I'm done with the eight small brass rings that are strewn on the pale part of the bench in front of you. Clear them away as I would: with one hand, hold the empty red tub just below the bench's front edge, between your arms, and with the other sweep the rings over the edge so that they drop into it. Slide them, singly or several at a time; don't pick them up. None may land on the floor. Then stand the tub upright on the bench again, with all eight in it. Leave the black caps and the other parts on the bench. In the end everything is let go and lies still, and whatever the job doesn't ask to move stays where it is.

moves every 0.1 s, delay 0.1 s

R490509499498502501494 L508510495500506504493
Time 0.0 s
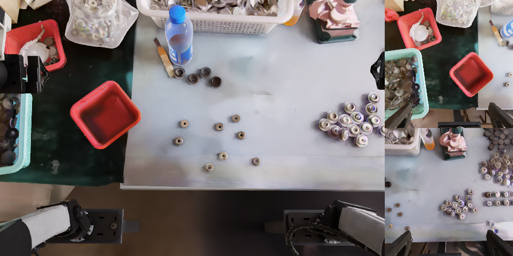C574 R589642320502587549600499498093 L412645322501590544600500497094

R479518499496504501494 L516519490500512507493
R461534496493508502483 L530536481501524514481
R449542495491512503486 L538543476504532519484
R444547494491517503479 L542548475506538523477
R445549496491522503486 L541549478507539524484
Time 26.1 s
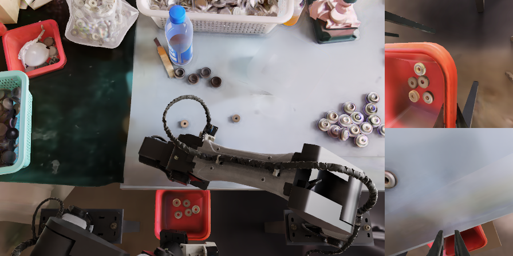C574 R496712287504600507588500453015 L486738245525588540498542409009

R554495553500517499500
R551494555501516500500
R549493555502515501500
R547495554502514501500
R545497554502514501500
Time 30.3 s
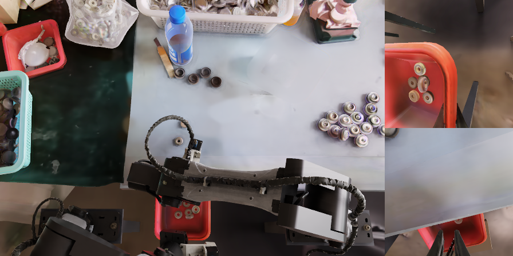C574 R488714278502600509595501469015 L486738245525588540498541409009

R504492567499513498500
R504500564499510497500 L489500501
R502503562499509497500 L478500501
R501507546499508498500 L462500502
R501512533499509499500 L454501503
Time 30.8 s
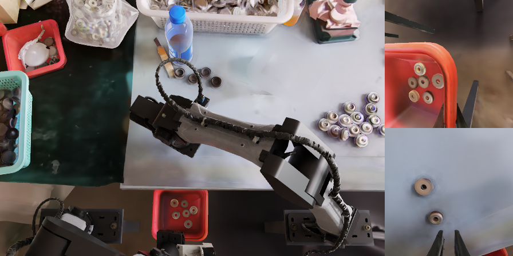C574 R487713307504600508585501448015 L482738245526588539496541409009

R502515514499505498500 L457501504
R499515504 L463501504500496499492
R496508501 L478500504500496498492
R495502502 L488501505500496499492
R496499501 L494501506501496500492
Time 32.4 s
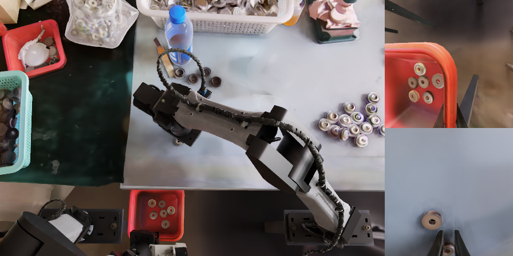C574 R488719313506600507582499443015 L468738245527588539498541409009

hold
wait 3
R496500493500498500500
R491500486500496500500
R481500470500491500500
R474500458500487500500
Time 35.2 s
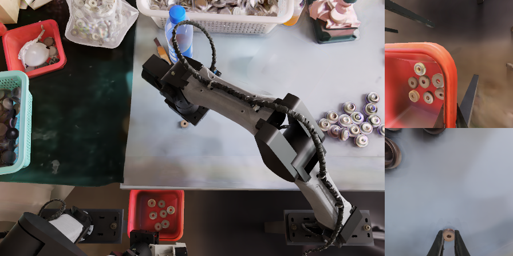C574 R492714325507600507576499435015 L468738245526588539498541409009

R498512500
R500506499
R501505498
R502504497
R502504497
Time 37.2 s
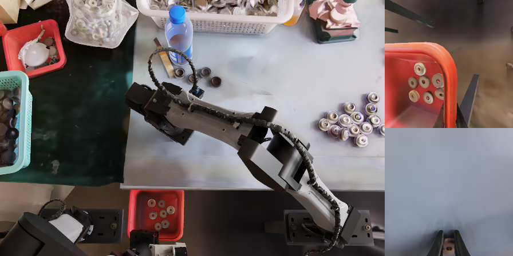C574 R482720311506600507584499446015 L468738245526588539498541409009

R466497439500482500500
R471497438500482500500
R473496436500482500500
R478497440500483500500
R483497445500485500500
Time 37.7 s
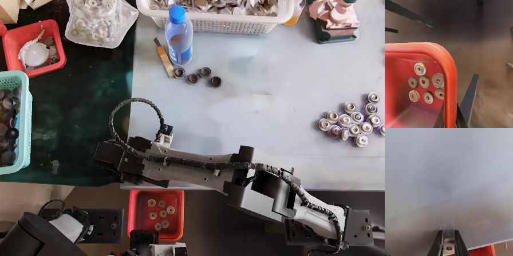C574 R469720283504600508596499471015 L468738245526588539498541409009

R498487471500491500500
R511477493500496500500
R535465514500500500500
R551450527501502502500
R563448534502504504500
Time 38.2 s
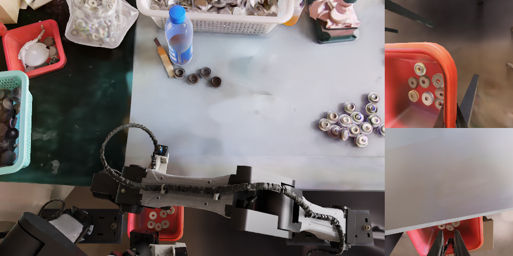C574 R473718273507600507598495480015 L468738245526588539498541409009

R565454536502504505500
R568466535502504503500
R567474534502503503500
R567476534502503503500
R567474534502503503500
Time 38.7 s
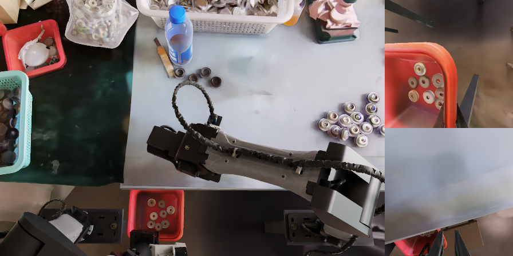C574 R503705288506600506595496468015 L468738245526588539498541409009

R567473535503502503500
R569475533502501502500
R571477530501501501500
R570477528501500500500
R556481521500498500500
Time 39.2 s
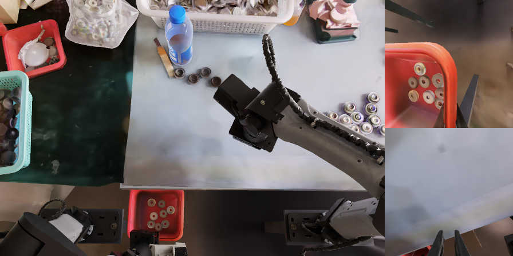C574 R532697304504600508589500455015 L468738245526588539498541409009

R543484514500496500500
R523489505500494500500
R509491500500493500500
R501492498501494501500
R500492499502496501500
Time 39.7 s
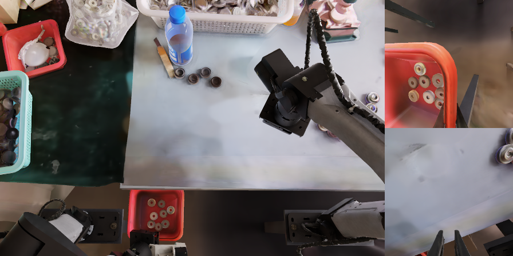C574 R546694310505600506589498454015 L468738245526588539498541409009

R500492499502497501500
R500492500502497501500
R500493500502498501500
R499495500
R499497501
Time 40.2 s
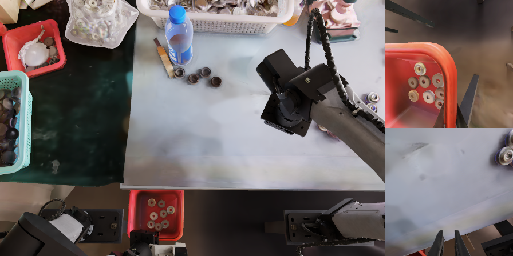C574 R546692310504600507590499456015 L468738245526588539498541409009

hold
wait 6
L504501488
L508503477
L511495466
L512485462
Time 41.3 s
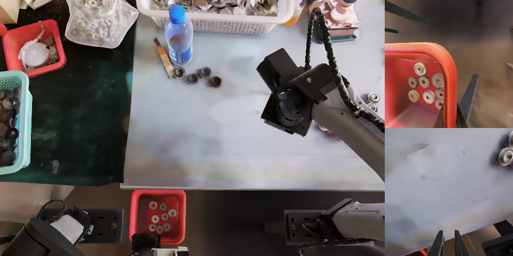C574 R546692310504600508590500456015 L470739241526588539496542409009

L505462476
L496445493501497502492
L489431505502497503492
L487425509503497504492
L489431521504498505492
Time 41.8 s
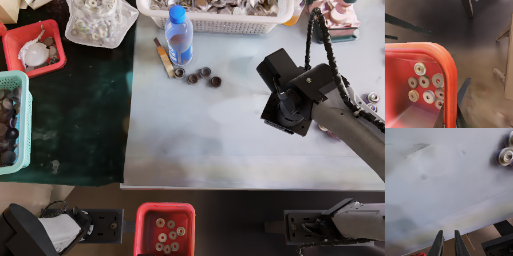C574 R545692310504600508590500457015 L475721231531588536498538408009

L491437534505499506492
L495460560505499507492
L499479576505501507492
L504494582504504506492
L507503579503509505492
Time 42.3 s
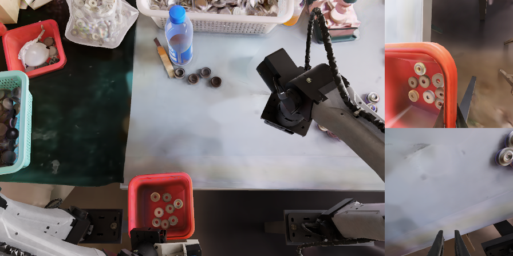C574 R545692310504600508590500457015 L475701251525588541507540409009

L516504571500512502492
L526502566498514499492
L531505553498516496492
L534509543498517494492
L532516524499516492492
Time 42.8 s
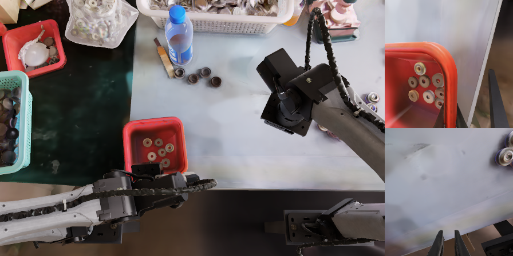C574 R545692310504600508590500457015 L472705284514590542506542409009

L530520512499513491492
L526519503499510490492
L525514501499507489492
L523508499499505489492
L517506496497504492492
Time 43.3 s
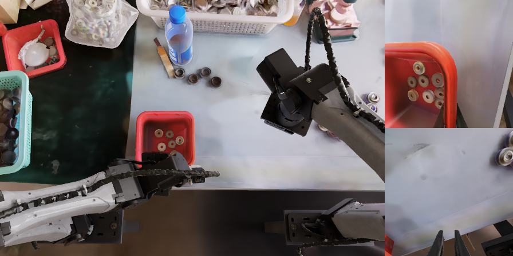C574 R545692310504600508590500457015 L476712289519589542498543410009

L513505494496504494527
L510505493496504495527
L510505493496503495520
L510504493496503495500
L509503494496502495500
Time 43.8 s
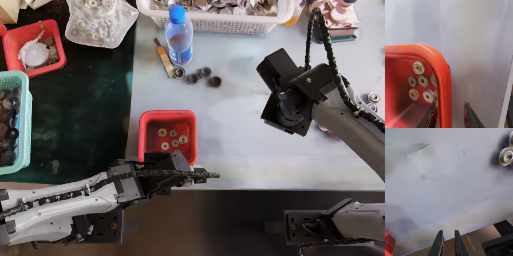C574 R545692310504600508590500457015 L478713290521588542497543410035

L507501495497502496500
L501489492498501497500
L495477488
L485459484
L478446481
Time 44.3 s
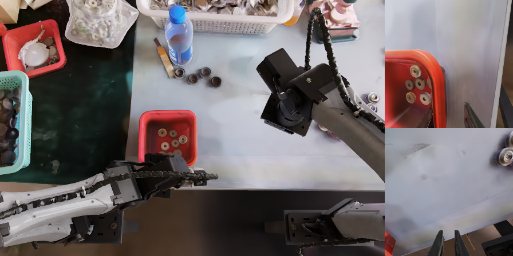C574 R545692310504600508590500457015 L479711287526588539497541409035

L466437483
L453435484499497504500
L450449487499497507500
L453463489499498509500
L464483492499498510500
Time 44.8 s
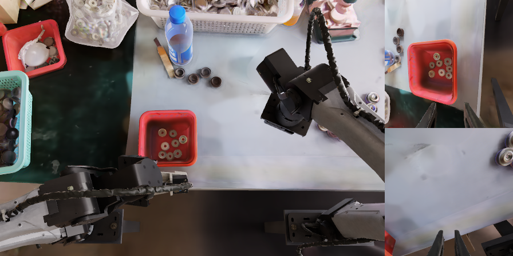C574 R545692310504600508590500457015 L471686281533586540499542409035

L475494496499498508500
L485497498500498506500
L491495501501498503500
L494493501
L496492502
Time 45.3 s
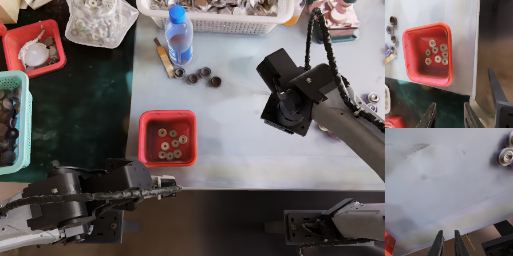C574 R545692310504600508590500457015 L464685279526589537496540408035

L497493502
L498495502
L499497501
hold
hold
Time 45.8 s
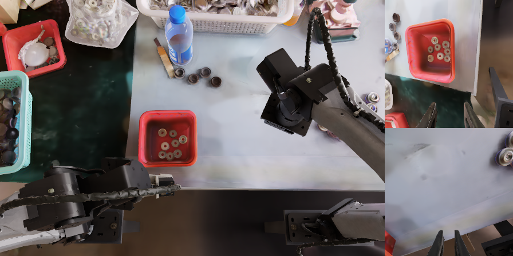C574 R545692310504600508590500457015 L463683279525589539497541409035

hold
hold
hold
hold
hold
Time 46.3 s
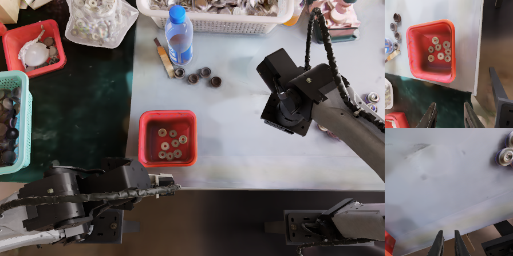C574 R545692310504600508590500457015 L463683279525589539498541409035

hold
hold
hold
hold
hold
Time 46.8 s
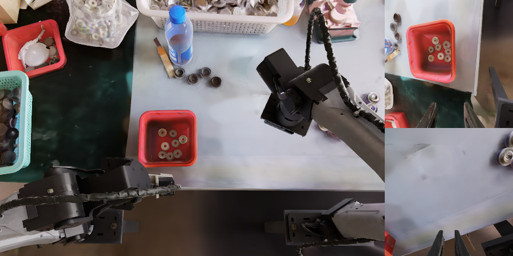C574 R545692310504600508590500457015 L463683279525589539498541409035

hold
hold
hold
hold
hold
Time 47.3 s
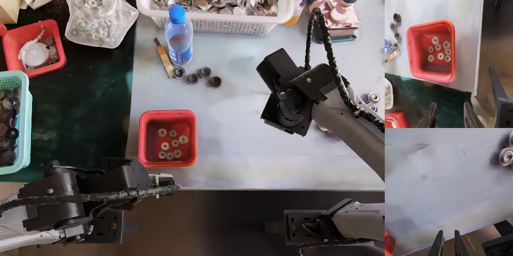C574 R545692310504600508590500457015 L463683279525589539498541409035

done
